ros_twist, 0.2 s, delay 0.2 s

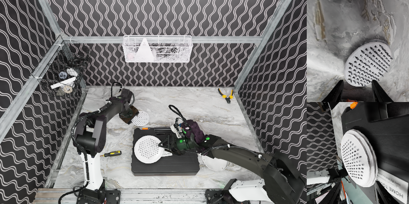R 205 -5 130, 11 80 -59, -3 -59 -81, 56. L 426 169 56, 25 -25 -93, 68 -64 36, 49. Camera -123 48 879, 64 0 -77, 0 -100 0

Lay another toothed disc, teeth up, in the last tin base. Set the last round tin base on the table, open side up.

right_twist: {linear: {x: 0.000, y: -0.004, z: 0.023}, angular: {x: 0.00, y: -0.03, z: 0.01}}
right_gripper: {position: 0.056}
left_twist: {linear: {x: 0.000, y: 0.000, z: 0.000}, angular: {x: 0.00, y: 0.00, z: 0.00}}
left_gripper: {position: 0.048}
